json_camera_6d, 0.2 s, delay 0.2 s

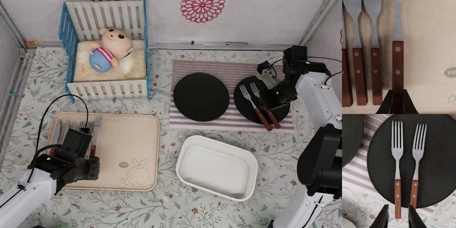R 319 -35 880, -10 27 96, 93 -32 19, 29. L -255 166 824, 2 16 99, 100 3 -2, 14. Camera 858, 3 -45 -89
{"right": {"position": [0.319, -0.035, 0.880], "rotation": [-0.354, -0.909, 0.220, 0.930, -0.318, 0.186], "gripper": 0.029}, "left": {"position": [-0.255, 0.166, 0.824], "rotation": [0.033, -0.987, 0.159, 0.999, 0.030, -0.022], "gripper": 0.014}}

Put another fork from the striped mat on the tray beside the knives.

{"right": {"position": [0.321, -0.032, 0.880], "rotation": [-0.356, -0.905, 0.231, 0.929, -0.316, 0.195], "gripper": 0.028}, "left": {"position": [-0.264, 0.181, 0.838], "rotation": [0.034, -0.983, 0.181, 0.999, 0.037, 0.012], "gripper": 0.000}}
